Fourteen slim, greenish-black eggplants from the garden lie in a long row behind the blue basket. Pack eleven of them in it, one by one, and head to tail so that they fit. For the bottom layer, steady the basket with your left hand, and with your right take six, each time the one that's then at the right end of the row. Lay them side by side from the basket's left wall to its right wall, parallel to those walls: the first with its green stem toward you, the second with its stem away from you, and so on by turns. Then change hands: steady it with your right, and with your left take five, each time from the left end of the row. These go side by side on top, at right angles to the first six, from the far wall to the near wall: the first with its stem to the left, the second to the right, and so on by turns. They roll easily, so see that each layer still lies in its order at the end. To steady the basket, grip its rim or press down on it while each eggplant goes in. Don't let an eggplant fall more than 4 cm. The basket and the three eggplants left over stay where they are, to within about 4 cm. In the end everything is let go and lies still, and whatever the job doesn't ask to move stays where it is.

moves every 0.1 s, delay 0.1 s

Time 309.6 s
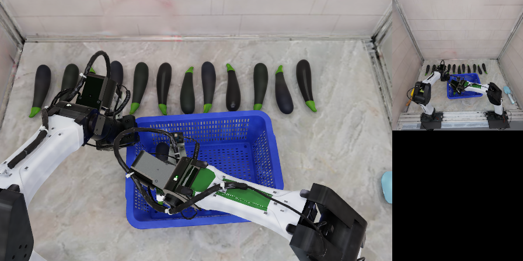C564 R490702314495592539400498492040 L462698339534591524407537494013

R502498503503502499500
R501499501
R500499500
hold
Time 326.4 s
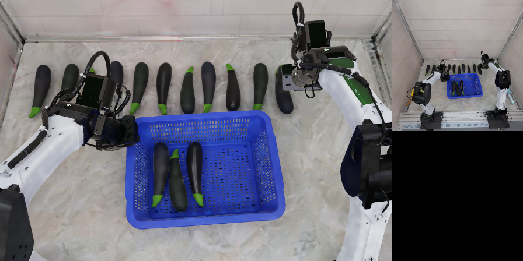C564 R566699384500591541400502496061 L462698339534591524407537494013

R492500502501496503500
R493500501500496502500
R495500500
R496501500
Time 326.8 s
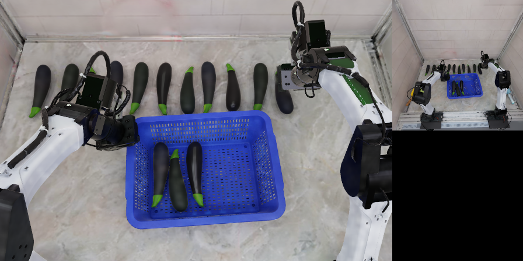C564 R565698384497591541400500493061 L462698339534591524407537494013

R498500500
hold
hold
hold
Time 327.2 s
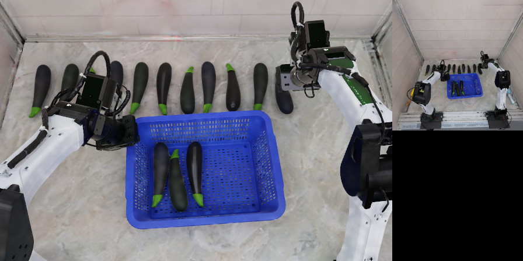C564 R564699384496591541400500491061 L462698339534591524407537494013

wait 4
R500508503
R500518505
R500536507
R500549507
R500547504
R500539503
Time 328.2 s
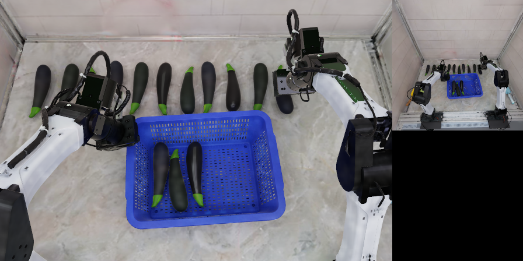C564 R564711385497592539400500491061 L462698339534591524407537494013

R500519504
R500505505504501501500
R500501503503501501495
R500502501502501500495
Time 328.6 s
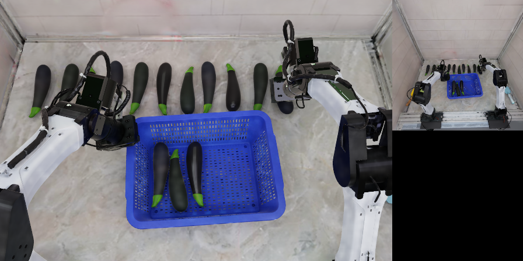C564 R564716386497591541400500491060 L462698339534591524407537494013

R500502499501500500490
R501503497500500500490
R501501497500500500490
R501499499500501500490
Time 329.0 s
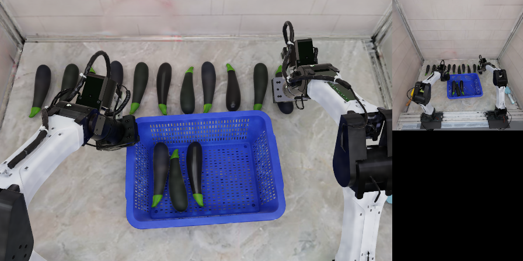C564 R564717386497591541400500491048 L462698339534591524407537494013

R500496501501501500490
R500496502501500500490
R500496501501500500490
R500496501501500500490
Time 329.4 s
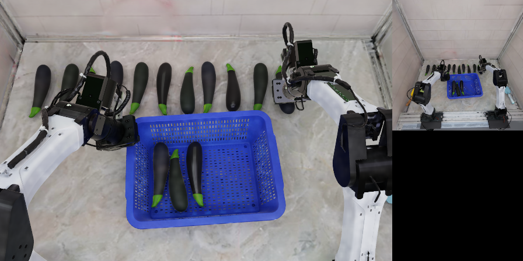C564 R564717386497591540400500491039 L462698339534591524407537494013

R500496501501500500490
R500496501501500500495
R500496501501500500495
R501488502501500500495
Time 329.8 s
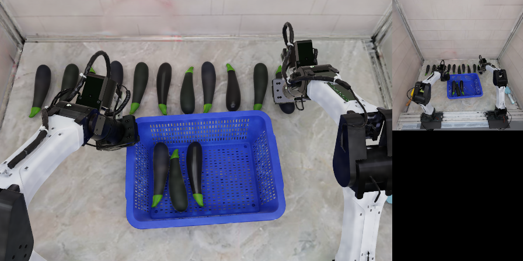C564 R564717386497591540400500491039 L462698339534591524407537494013

R501479502501500501505
R503456504
R505433506
R500412499
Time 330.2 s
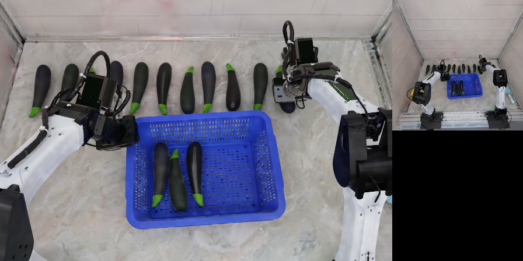C564 R564711387497592540400500491039 L462698339534591524407537494013

R495405486
R481422460
R468442442495501499500
R455467427493501499500
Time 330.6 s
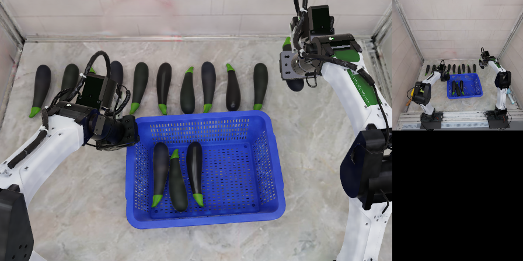C564 R559682382495589546400499490039 L462698339534591524407537494013

R452483424493502499500
R455495425495504499500
R459497430497506499500
R459499433499507499500
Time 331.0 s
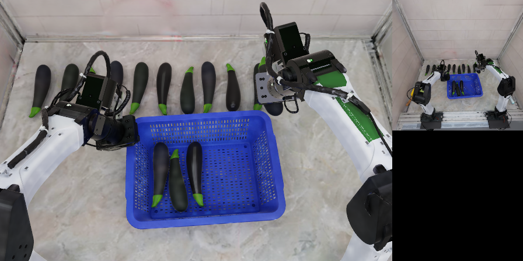C564 R540678357493591540401498486039 L462698339534591524407537494013

R458499436500508499500
R459504437501508499500
R460508437500509499500
R463518439500509499500
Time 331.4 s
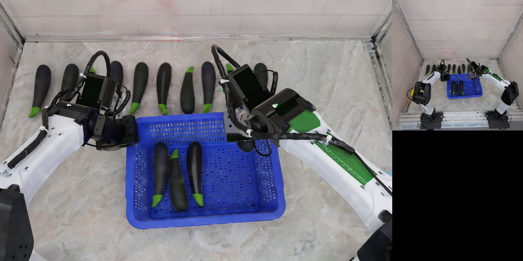C564 R522679334492592539401498485039 L462698339534591524407537494013

R464525442501510499500
R477542460502510499500
R486555477503510499500
R496551497504509500500
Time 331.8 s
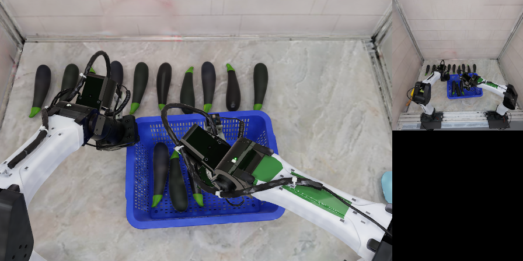C564 R510691314494593537401499486039 L462698339534591524407537494013

R499543509504508500500
R498525513504506500500
R498512511504504500500
R501506509503504499500
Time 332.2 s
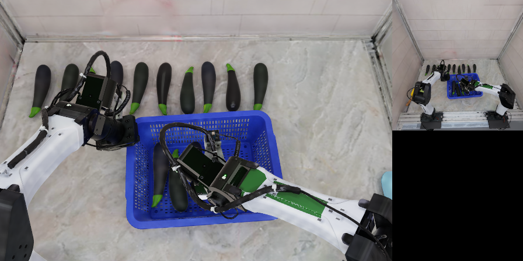C564 R510700314494592538400498490039 L462698339534591524407537494013

R505506507502503497500
R507507505502503496500
R508507504501503496500
R507507504501502496500
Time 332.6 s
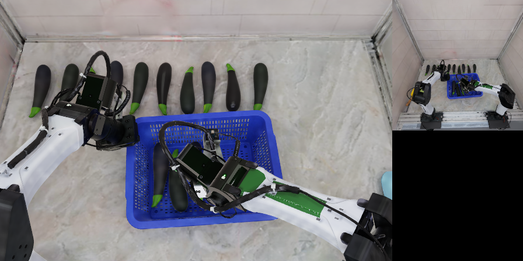C564 R509700316494591541400497492039 L462698339534591524407537494013

R505506502500501497500
R503503501
R502501500
hold
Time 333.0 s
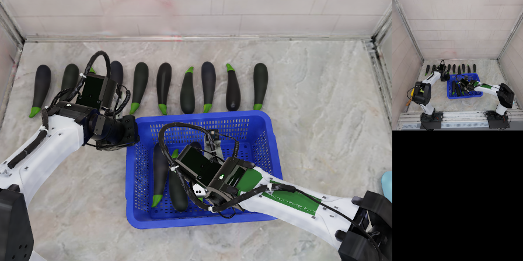C564 R510701316496591541400499493039 L462698339534591524407537494013

hold
R500508499
R499517499
R498527500
R495533501
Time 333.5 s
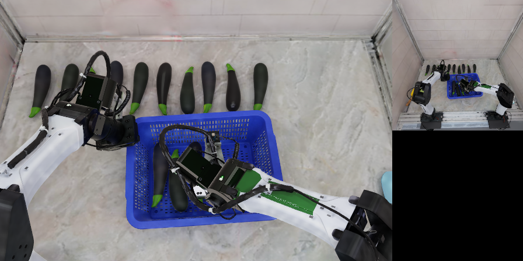C564 R511705316497591540400500493039 L462698339534591524407537494013

R493528502
R492521503502500503500
R492509504502501504500
R492502504502501503500
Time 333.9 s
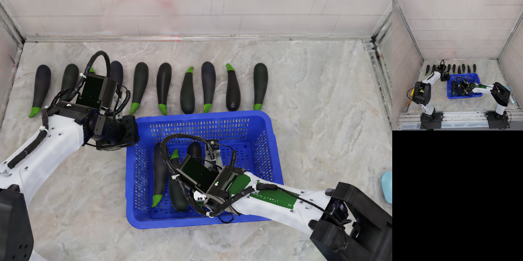C564 R511715315499592540400502493039 L462698339534591524407537494013

R493499503502501503500
R495499502
R496498502
R496499501
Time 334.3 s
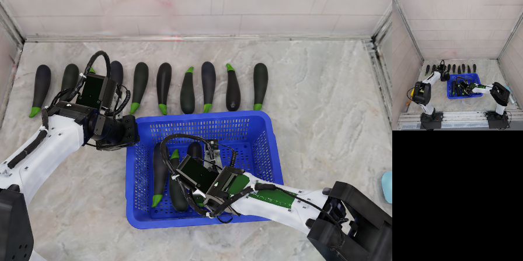C564 R510715316498591541400500494039 L462698339534591524407537494013

R498499500500500501514
R498499500500499500508
R499493500
R499486500
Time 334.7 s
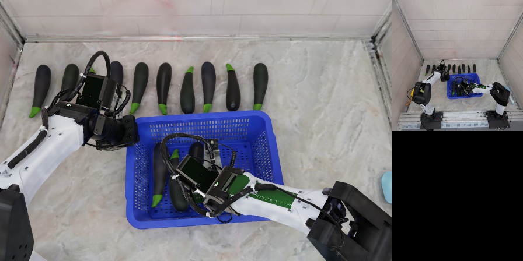C564 R510715316497591541400500494047 L462698339534591524407537494013

R499479500
R498471500
R499455501
R501440502
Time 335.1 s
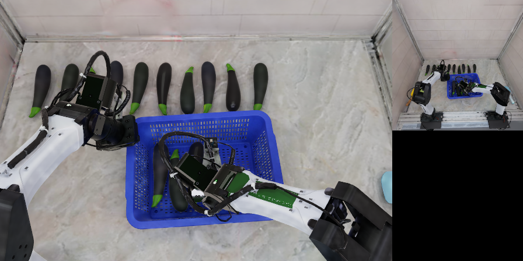C564 R510711316499592540400501494047 L462698339534591524407537494013

R509427516501500502500
R519423528501501501500
R534436545499502498500
R542451553497502497500
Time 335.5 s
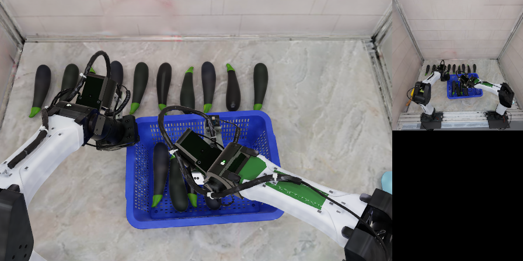C564 R511688327496589545400497498047 L462698339534591524407537494013

R544470557496500496506
R540485559494498496506
R536498561494496496507
R534502562494496498500
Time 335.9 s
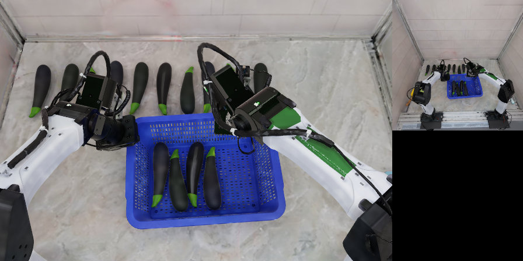C564 R525679347501589545400498506053 L462698339534591524407537494013

R533503563496496500505
R531503565497496501500
R530510565497497501505
R529517564497497501500
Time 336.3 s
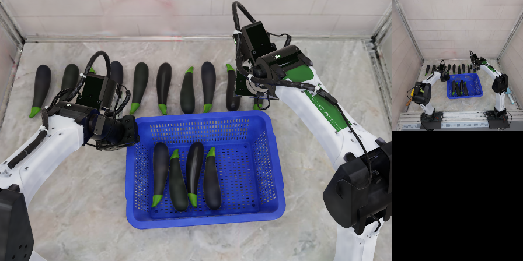C564 R539681375505590544401500511059 L462698339534591524407537494013

R525532553497496501500
R521544544497496501500
R511543525496496501500
R501534517498495502500
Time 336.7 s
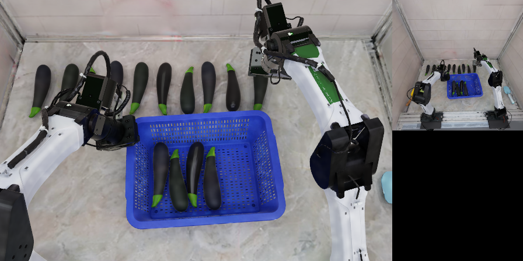C564 R550695391508591540401502514061 L462698339534591524407537494013

R493515508501495503500
R491500506502495504500
R492497504502496503500
R493495503501496503500
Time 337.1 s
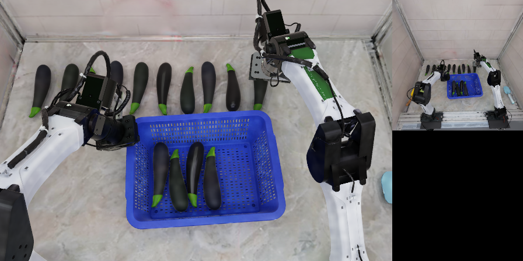C564 R550700392507591540401502513061 L462698339534591524407537494013

R493495503501496503500
R493495502501496503500
R494496502501497503500
R496496502501498502500
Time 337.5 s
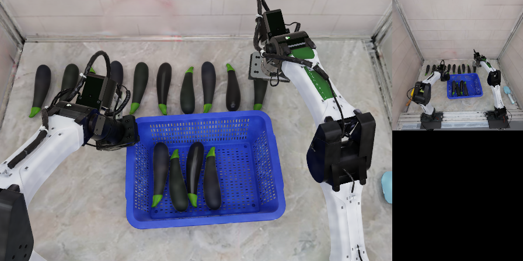C564 R549700392505591540401501511061 L462698339534591524407537494013

R498497501
R499497501
R500498501
R501498500
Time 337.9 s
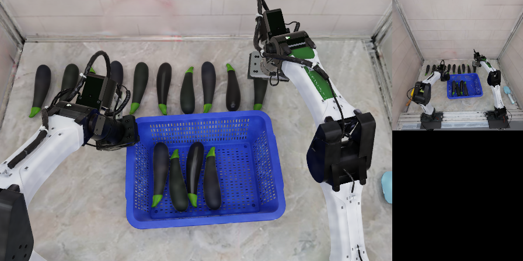C564 R548699393503591541400499509061 L462698339534591524407537494013

R501498500
R501498500
R501498500
R501498500
R501498500
hold
R501498500
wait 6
R501508503
R501517505
R501535507
R501554506
R501557504
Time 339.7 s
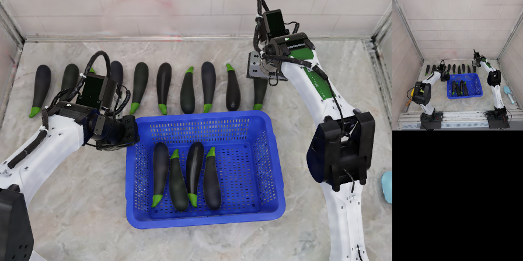C564 R548703394503590543400499509061 L462698339534591524407537494013

R501552503
R500539503
R501529501
R501524500498500499495
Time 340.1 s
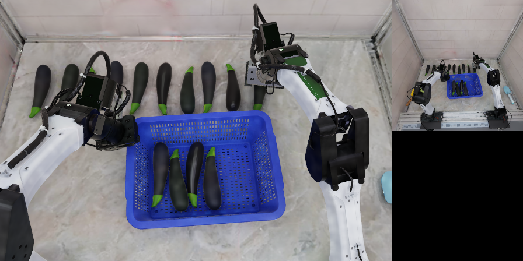C564 R548710395503590544400498509061 L462698339534591524407537494013

R501524498497500499495
R501525496496500499490
R502525495495500499490
R503523494495500499490
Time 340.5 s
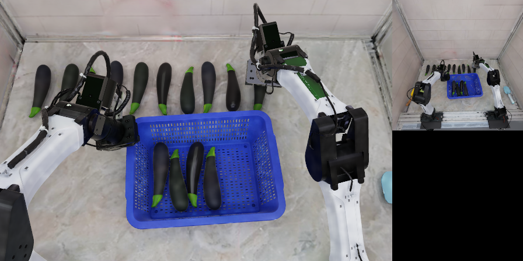C564 R547712396502590544400498509049 L462698339534591524407537494013

R502517495496500499490
R500508497498500499490
R500500500500500500490
R500499500500500500490
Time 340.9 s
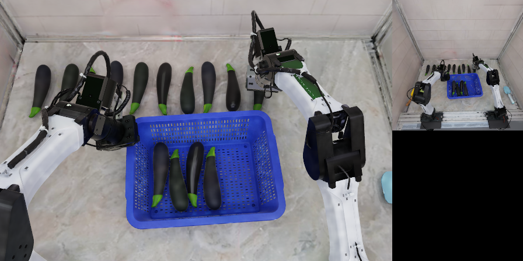C564 R548716395503591541400499509040 L462698339534591524407537494013

R500499500500500500490
R500499500500500500490
R500499500500500500495
R500499500500500500495
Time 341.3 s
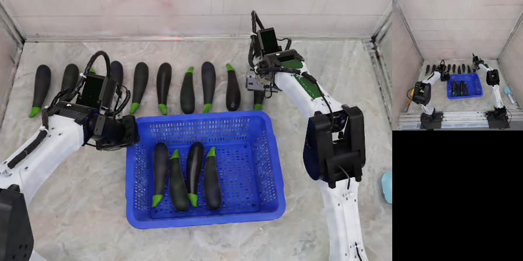C564 R548716395503591541400499509038 L462698339534591524407537494013

R500492500500500500495
R500485500500500500505
R500464499
R500445500
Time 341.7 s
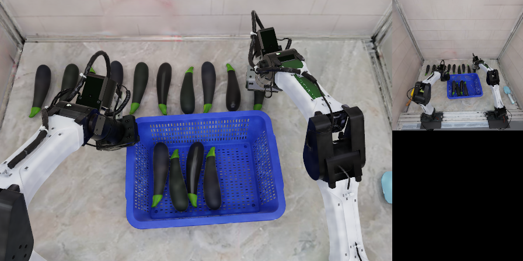C564 R548715394503592540400500509038 L462698339534591524407537494013

R500423501507500500500
R501412498511500499500
R501410487511500498500
R499396484514500498500
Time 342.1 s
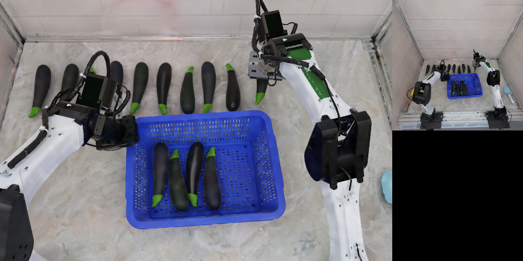C564 R548698394504590543400500510038 L462698339534591524407537494013

R486405463507498500500
R474422442498495501500
R466450423493494501500
R464473414491495501500
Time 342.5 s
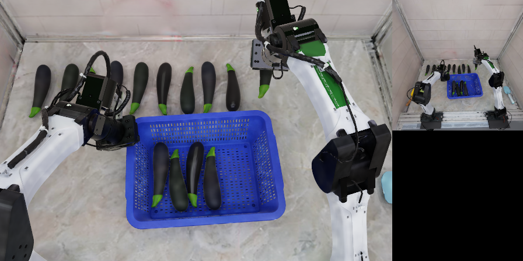C564 R544678385503588547400500506038 L462698339534591524407537494013

R466488411494496501500
R467489417499497502500
R467491425504498504500
R467492432508498505500
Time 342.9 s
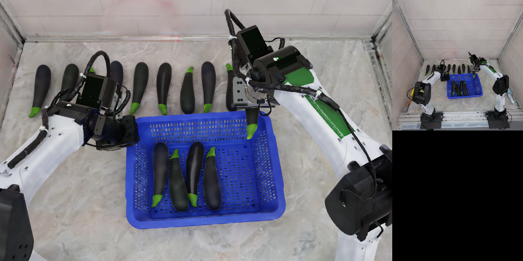C564 R531680352502594534400503496038 L462698339534591524407537494013

R469505439509499505500
R470518444508500505500
R478535466508502505500
R485546485508504505500
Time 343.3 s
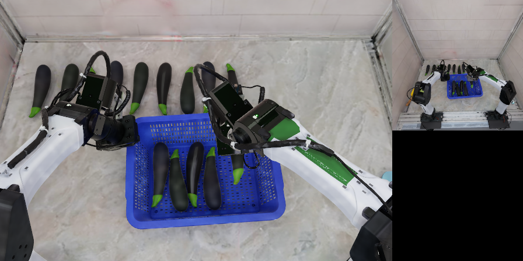C564 R522690329500594534401504488038 L462698339534591524407537494013

R491537502509505506500
R493525511509505507500
R491508515509504506500
R493499513507503505500
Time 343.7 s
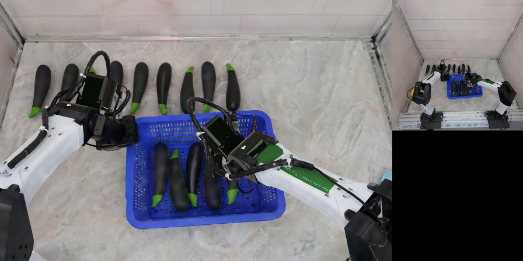C564 R521702327499593536400502491038 L462698339534591524407537494013

R496494509506503503500
R498494506504503502500
R500495504503503501500
R501495503503502501500
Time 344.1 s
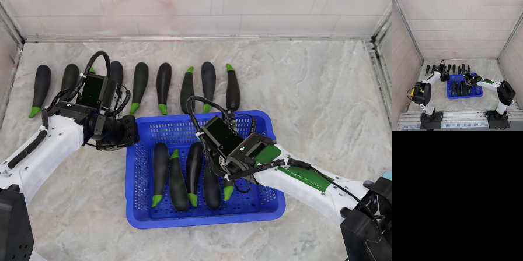C564 R520703329497592539400500492038 L462698339534591524407537494013

R501495503503502501500
R501496502
R501496501
R500496500
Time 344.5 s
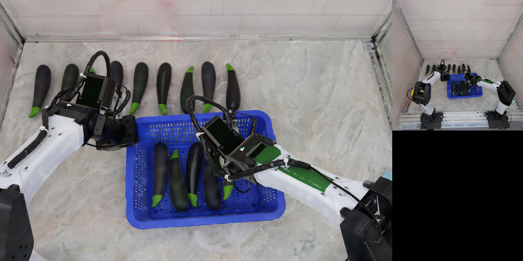C564 R520703329497591540400500493038 L462698339534591524407537494013

R500496500
R500496499
R499496499
R499497500
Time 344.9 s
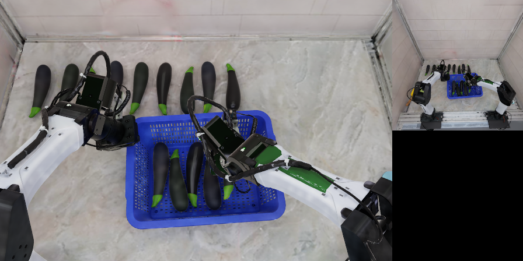C564 R520702329497591541400500494038 L462698339534591524407537494013

hold
hold
hold
R499508500
R498516500
